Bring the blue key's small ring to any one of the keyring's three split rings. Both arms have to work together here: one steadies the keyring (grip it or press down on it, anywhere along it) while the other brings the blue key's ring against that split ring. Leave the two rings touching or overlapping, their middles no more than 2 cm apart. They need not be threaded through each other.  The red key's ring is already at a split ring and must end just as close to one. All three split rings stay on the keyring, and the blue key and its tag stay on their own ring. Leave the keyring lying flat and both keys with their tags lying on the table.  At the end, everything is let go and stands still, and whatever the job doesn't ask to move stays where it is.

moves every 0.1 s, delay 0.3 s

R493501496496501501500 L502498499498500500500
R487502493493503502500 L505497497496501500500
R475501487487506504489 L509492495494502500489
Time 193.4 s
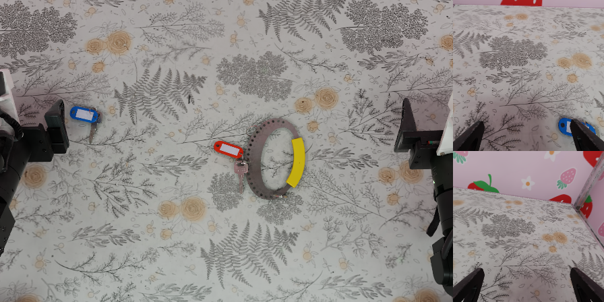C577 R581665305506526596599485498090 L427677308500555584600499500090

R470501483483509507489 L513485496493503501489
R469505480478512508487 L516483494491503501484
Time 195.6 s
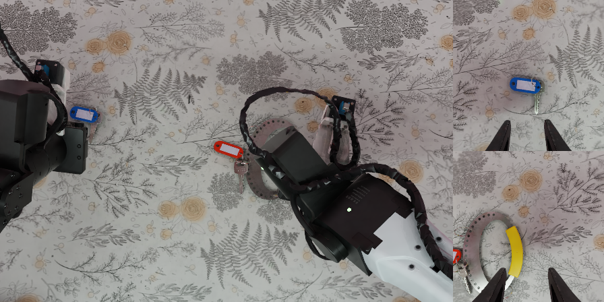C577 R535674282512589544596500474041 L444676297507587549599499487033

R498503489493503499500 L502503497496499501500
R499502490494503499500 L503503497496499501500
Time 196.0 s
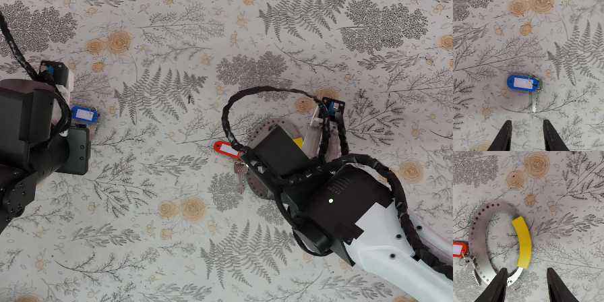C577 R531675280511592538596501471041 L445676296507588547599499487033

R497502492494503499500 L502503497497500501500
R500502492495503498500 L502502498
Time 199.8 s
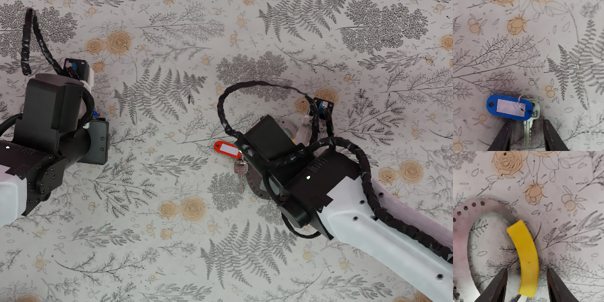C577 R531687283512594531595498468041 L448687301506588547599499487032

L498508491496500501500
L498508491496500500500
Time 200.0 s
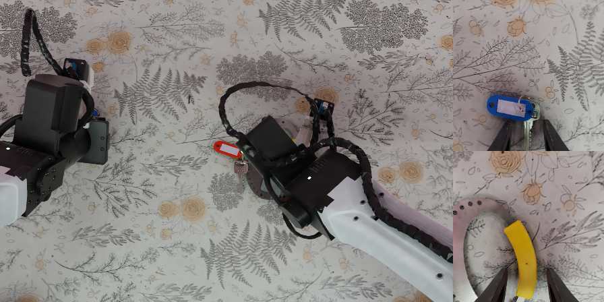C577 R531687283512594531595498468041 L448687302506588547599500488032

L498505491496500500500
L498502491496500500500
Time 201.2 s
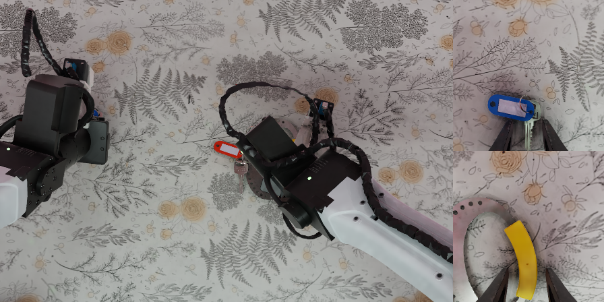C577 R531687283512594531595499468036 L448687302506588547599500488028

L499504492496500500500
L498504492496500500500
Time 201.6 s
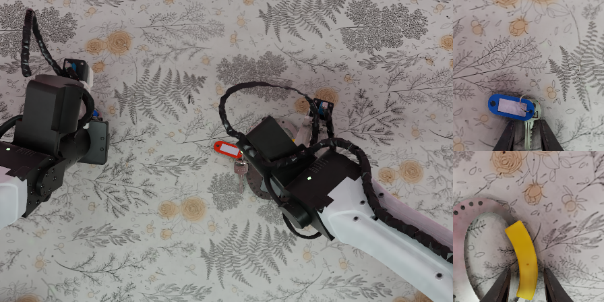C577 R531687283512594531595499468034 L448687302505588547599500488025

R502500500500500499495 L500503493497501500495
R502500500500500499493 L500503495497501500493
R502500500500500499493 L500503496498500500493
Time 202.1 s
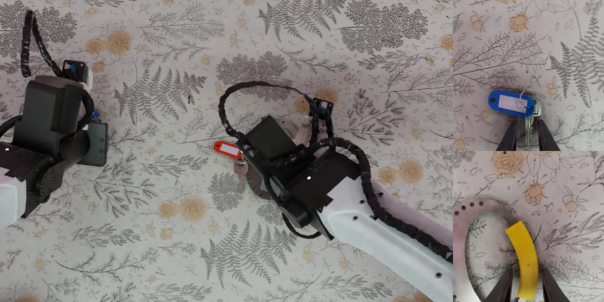C577 R531687283512594531595499468028 L448687301505589546599500488019

R501500500500500500493 L502503497499501500494
R501500499500500500493 L502503497499501500495
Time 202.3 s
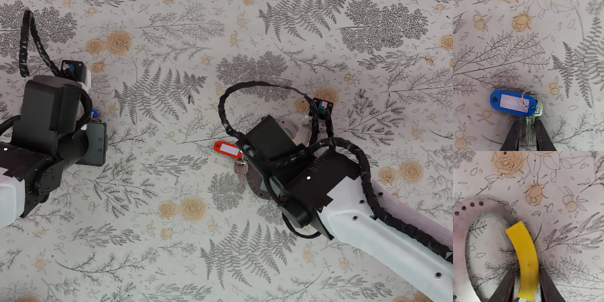C577 R531687283512594531595499468023 L447687300505589546599500489014

R501500499500500500493 L502503498499501500495
R501500499500500500495 L503503498499501500495
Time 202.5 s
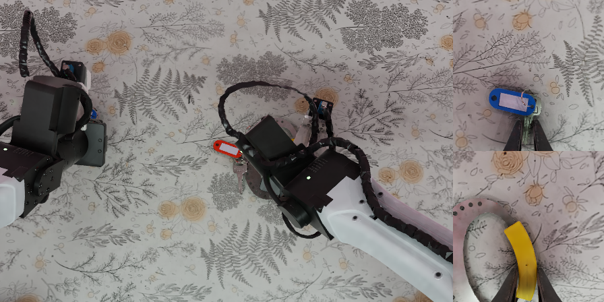C577 R531687283512594531595499468019 L447687300504589545599501489009

R501500499500500500495 L503503498499501500495
R501500499500500500506 L502503498499501500495
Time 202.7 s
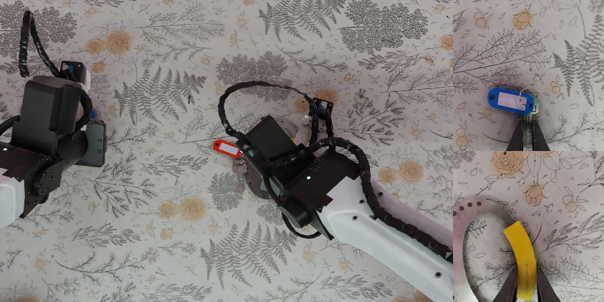C577 R531687283512594531595499468019 L447687300504589545599501489007

L502503498499501500506
L502503498
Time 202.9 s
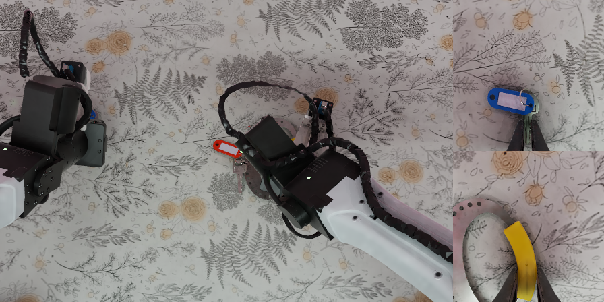C577 R531687283512594531595499468019 L447687300504589545599501489007

L502503498
L503503498
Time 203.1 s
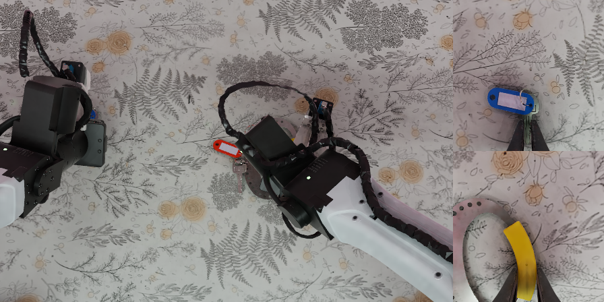C577 R531687283512594531595499468019 L447687300504589545599501489007

L503503498
L502503498
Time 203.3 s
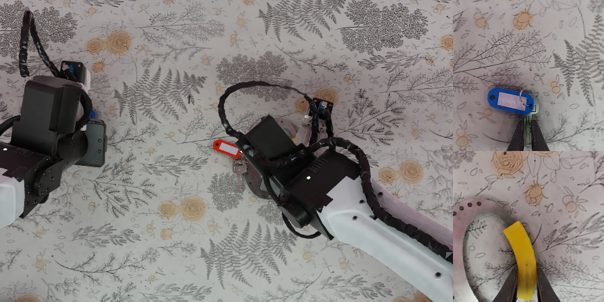C577 R531687283512594532595499468019 L447687300504589545599501489007

L502503498
L503503498
L502503498
L502503498
L502503498
L503503498
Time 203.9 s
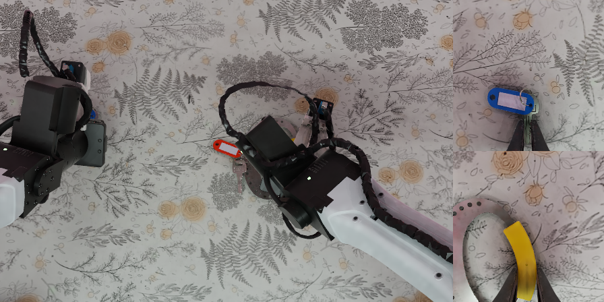C577 R531687283512594532595499468019 L447687300504589545599501489007

L502503498
L502503498
L502497497495502500500
L502491497491502501500
L502480496485504502500
L500470500482505503500
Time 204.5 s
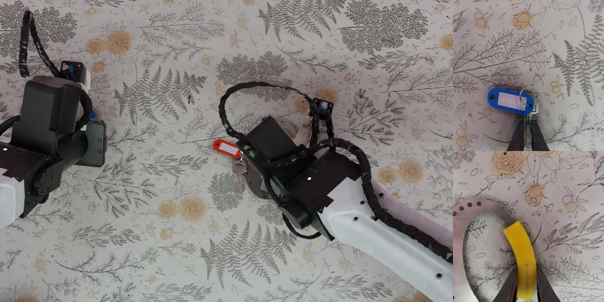C577 R531687283512594532595499468019 L447687300504589545599501489007

L504462508484509506500
L507461511486513508500
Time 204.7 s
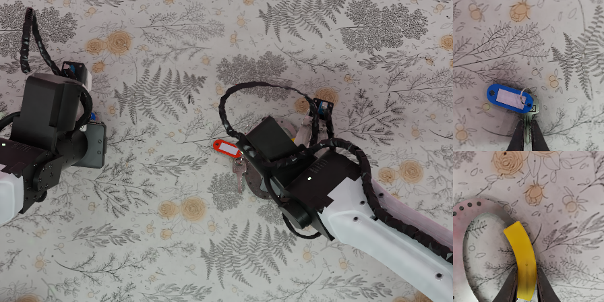C577 R531687283512594532595499468019 L447687297504594535599500488007

L509466510487517511500
L511470509488520513500
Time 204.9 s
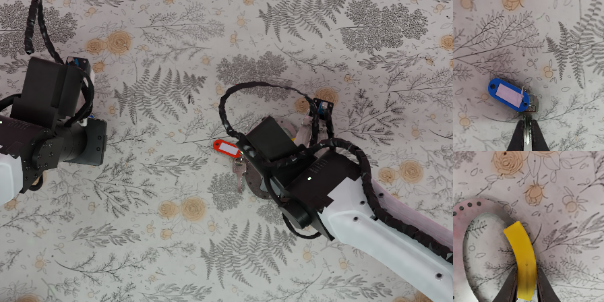C577 R531687283512594532595499468019 L449681298504597525599500484007

L513472511490522514500
L512472513492523514500
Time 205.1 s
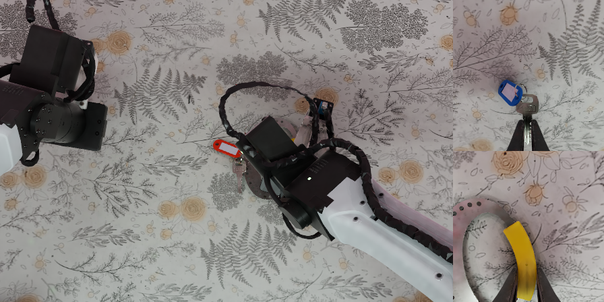C577 R531687283512594532595499468019 L449677299503598519598501480007

L512477515497524514500
L513483516502525514500
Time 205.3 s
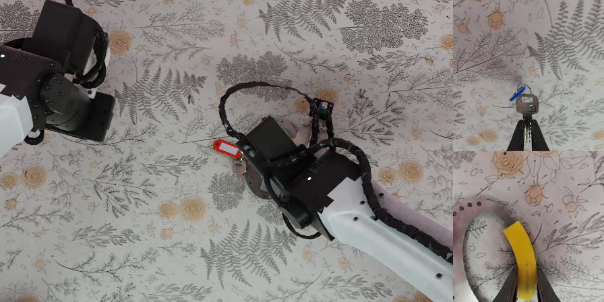C577 R531687283512594532595499468019 L453672300499600509595504468007

L515489516506526513500
L517492521509527511500
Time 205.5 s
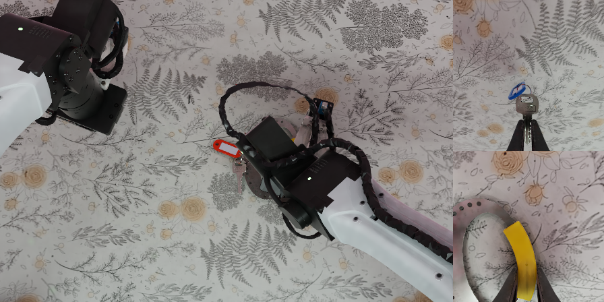C577 R531687283512594532595499468019 L456669301494600504590507457007

L518492527512527510500
L520491532514527509500
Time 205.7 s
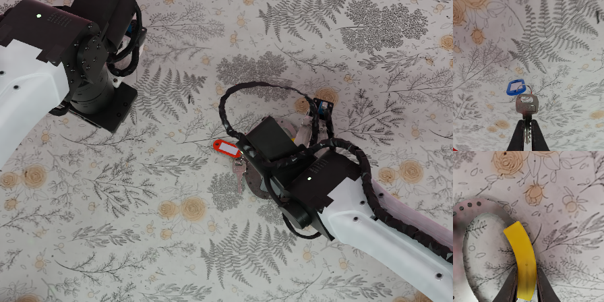C577 R531687283512594532595499468019 L459668301489599503584511446007

L522490535515527508500
L525490537516527507500
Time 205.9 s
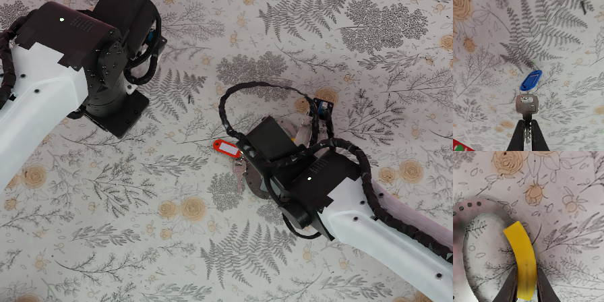C577 R531687283512594532595499468019 L461668300486599505575514436007

L527490539516527505500
L530490540516528503500
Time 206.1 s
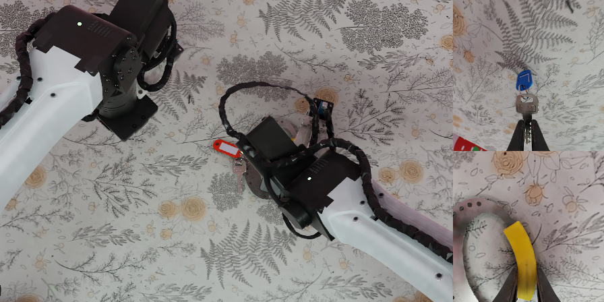C577 R531687283512594532595499468019 L464668301483598509565518426007

L533489541516528500500
L535489542515528497500
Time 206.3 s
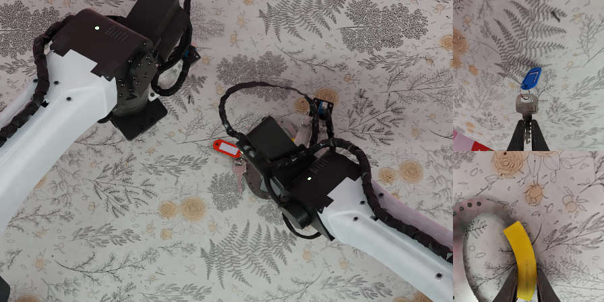C577 R531687283512594532595499468019 L467669303482597513555521419007

L538488542514528495500
L540488543513529494500
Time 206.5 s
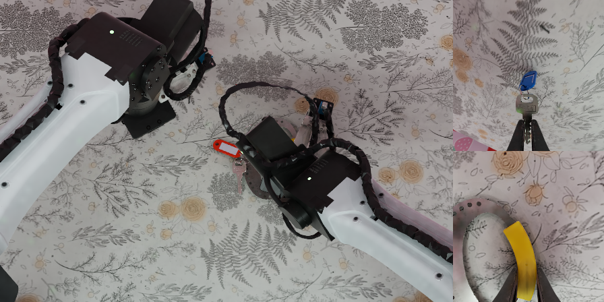C577 R531687283512594532595499468019 L470669305483597517543523413007

L544489541512529491500
L546489540511528488500
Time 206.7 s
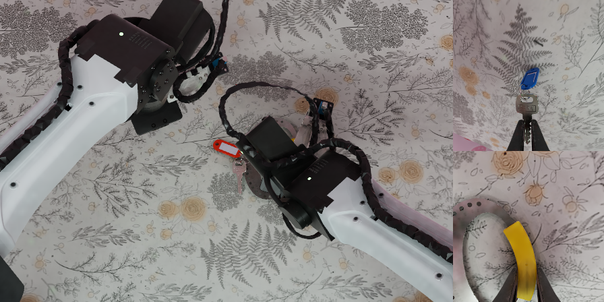C577 R531687283512594532595499468019 L474670308487597521532524408007

L547490538509527485500
L549489538507525482500
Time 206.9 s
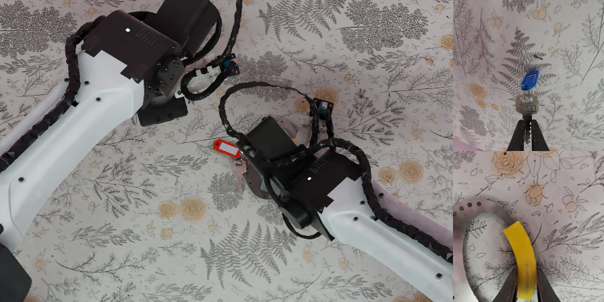C577 R531687283512594532595499468019 L478670311491597523520524405007

L549489538505524480500
L548489537504523479500
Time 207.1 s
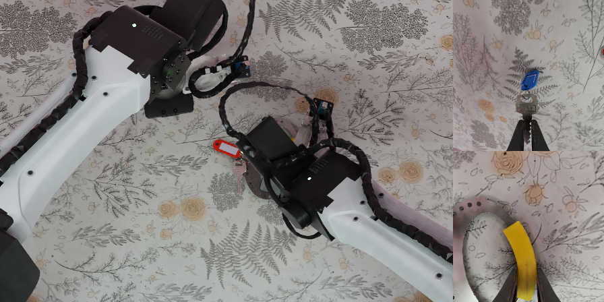C577 R531687283512594532595499468019 L483671314499597523509523403007

L544492531502523479500
L541495524500523479500
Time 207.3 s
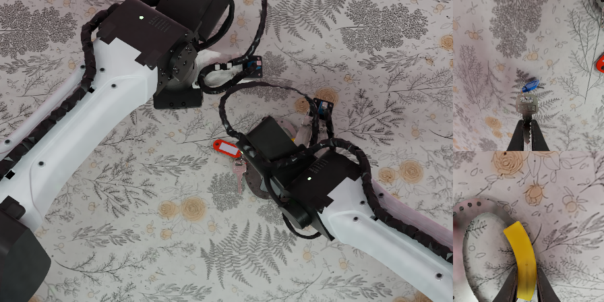C577 R531687283512594532595499468019 L490671317509597521500521402007

L538503511498523480500
L537508501496523481500
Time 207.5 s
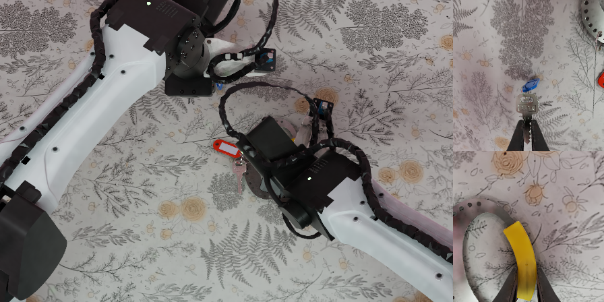C577 R531687283512594532595499468019 L496672321520597517492519402007

L531513491495523485500
L526512490495523487500
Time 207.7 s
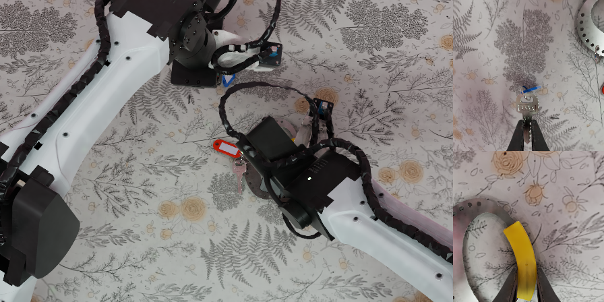C577 R531687283512594532595499468019 L500674322529595510484515402007

L520504495499517489500
L514501496501515491500
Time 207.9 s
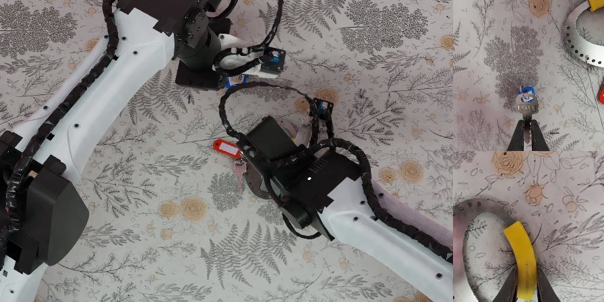C577 R531687283512594532595499468019 L503678319534594500475509403007

L510499497502514493500
L508501497502513495500
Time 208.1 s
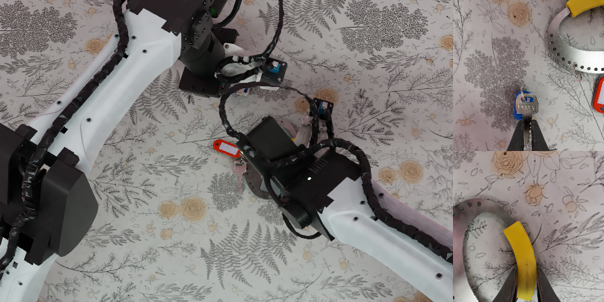C577 R531687283512594532595499468019 L505682316537593491467504406007

L507504497502512496500
L507503499503510496500
